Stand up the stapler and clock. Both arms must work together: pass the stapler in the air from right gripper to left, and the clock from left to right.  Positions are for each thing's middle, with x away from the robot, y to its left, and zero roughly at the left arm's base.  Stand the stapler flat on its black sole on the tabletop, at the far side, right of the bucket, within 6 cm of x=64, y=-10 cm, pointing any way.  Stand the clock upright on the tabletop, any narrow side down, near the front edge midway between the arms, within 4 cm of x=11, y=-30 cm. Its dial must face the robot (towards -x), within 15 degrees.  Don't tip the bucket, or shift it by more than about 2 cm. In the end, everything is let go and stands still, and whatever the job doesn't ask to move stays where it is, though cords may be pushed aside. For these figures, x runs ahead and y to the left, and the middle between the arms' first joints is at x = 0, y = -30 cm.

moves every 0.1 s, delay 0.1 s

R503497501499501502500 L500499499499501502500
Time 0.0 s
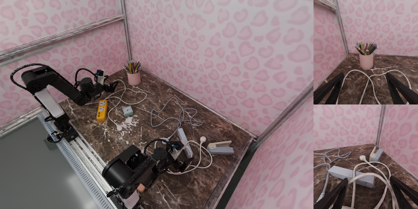C549 R539679337584520550551497414094 L427664456558504581581501442095

R507495502499502504500 L501497497497502503500
R516486504498504509500 L502493493493504507500
R524481506497506514500 L503487490491506510500
R530482505494508521500 L505486487487508514500
R530492504491509527500 L506494485483510518500
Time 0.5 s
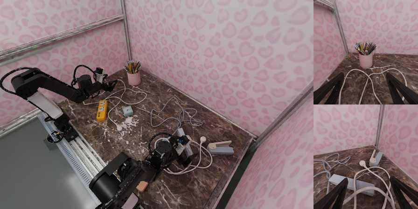C549 R545670340585524547548501412094 L426658454560510580580502440095

R528508501488509531500 L505505482479511523500
R525517499487509533500 L503512480476512525500
R524525498487509534500 L501513477476512526500
R524528499487509534500 L500511475476512525500
R523527499488509533500 L498508474477512524500
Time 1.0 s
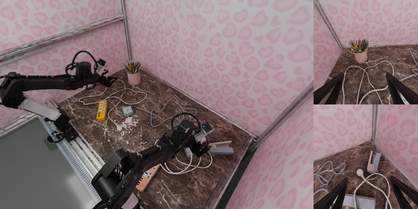C549 R561664345579551534536506407094 L429651450564537568572504430095

R523526499490509532500 L497505473478512524500
R521530498490510530500 L497506474478512523500
R517533497491509528500 L496507474479511522500
R509532495492507523500 L495509476483509518500
R504530494493506520500 L494508478486508515500
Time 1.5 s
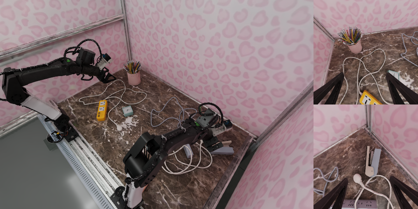C549 R575670348561577520523507403094 L430647445559564550562503422095

R502525494495505516500 L495506480488507512500
R505520496496505513500 L497502484490506510500
R504518496497504511500 L499499486492506508500
R504515496497504509500 L500499488493505506500
R503512496497503508500 L500499489495505505500
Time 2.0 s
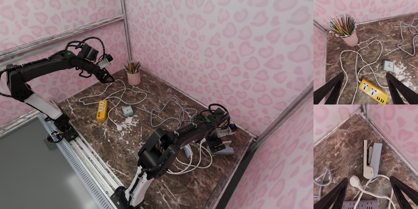C549 R578678348549586514517506402094 L429647440552576538558501419095

R503511497497503507500 L500499490495504504500
R503511497497503507500 L501498491496504504500
R503513496497503507500 L502496492496504503500
R503512496498502506500 L502496492496504503500
R501510495498502505500 L502497493497504502500
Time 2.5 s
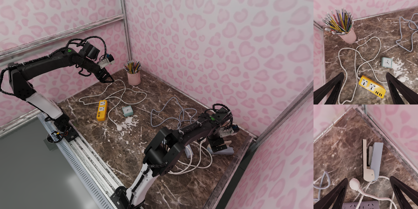C549 R580680349544589511515505401094 L429647439549580534556500417095

R500507495498502503500 L501498493498503501500
R500505497498501502500 L501499494498503501500
R500504497 L502499495
R500504497 L502498495
R500504497 L502498496
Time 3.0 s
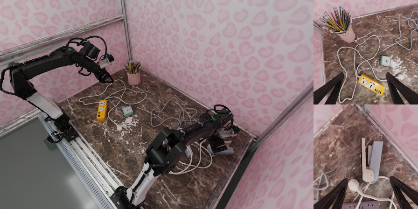C549 R580681348542590510514505401094 L429647438548582531555499416095

R500504497 L502499498
R501503498 L501499499
R501502498
R501500498
R501500498
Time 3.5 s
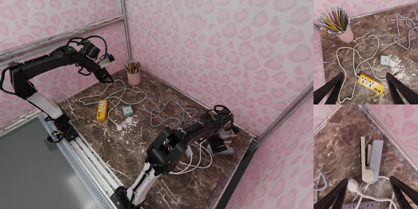C549 R580682348541591509514504401094 L429646437549582530553499415095

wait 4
R501503500500500501494
R502506500500500501494
R505514500499500503500
R507521501498500504500
R509527502498500505500
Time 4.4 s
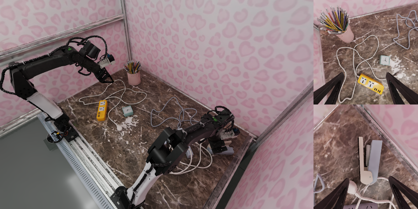C549 R581685348540591508513503401089 L429646437549582530553499415095

R507527501498499505500
R505522501498499505500
R504517502499499504500
R503512503499498503500
R502511503500498503500
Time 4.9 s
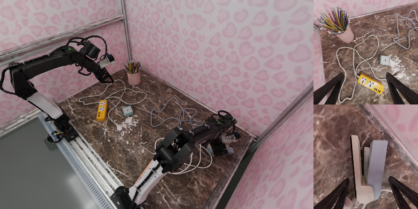C549 R584694347535593504511500401089 L429646437549582530553499415095

R501511502500498504500
R501511501499498504500
R499508502500498503500
R498508502500497503500
R499509502500497503500
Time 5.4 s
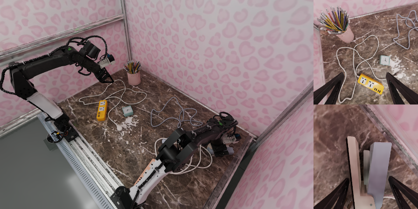C549 R586697347534594503511499401089 L429646437549582530553499415095

R499509503500497503500
R499508503500498503500
R497505503500498503500
R497502503501498502500
R497502503501498502500
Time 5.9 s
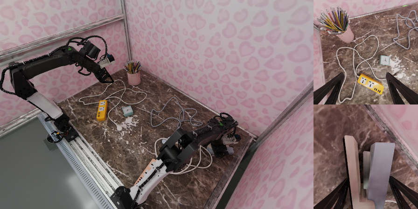C549 R586699347533595502511498401089 L429646437549582530553499415095

R497502503501498502500
R497502502
R498502502
R499502501
hold
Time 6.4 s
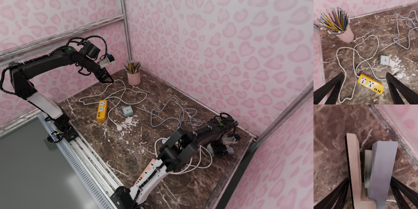C549 R585699348531595503512499401089 L429646437549582530553499415095

hold
hold
hold
hold
R500499500500500500460
R500499500500500500460
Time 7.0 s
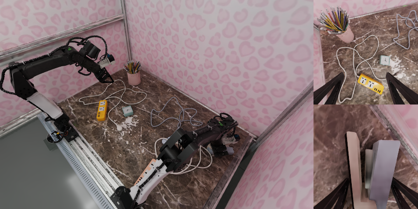C549 R585699348531595503513499401080 L429646437549582530553499415095

R500500500500500500460
R500500500500500500460
R500500500500500500460
R500500500500500500460
R497490500500500498490
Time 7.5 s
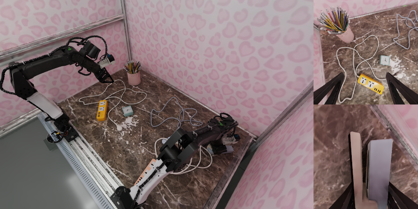C549 R585699348531595503513499401056 L429646437549582530553499415095

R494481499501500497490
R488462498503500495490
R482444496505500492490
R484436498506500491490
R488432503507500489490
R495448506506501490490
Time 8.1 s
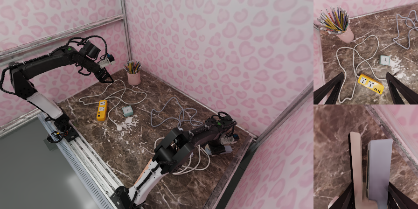C549 R581691345532595505513500401056 L429646437549582530553499415095

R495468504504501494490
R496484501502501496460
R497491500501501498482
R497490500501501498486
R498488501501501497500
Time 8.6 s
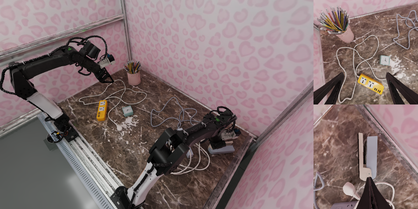C549 R580683346536593508514503401002 L429646437549582530553499415095

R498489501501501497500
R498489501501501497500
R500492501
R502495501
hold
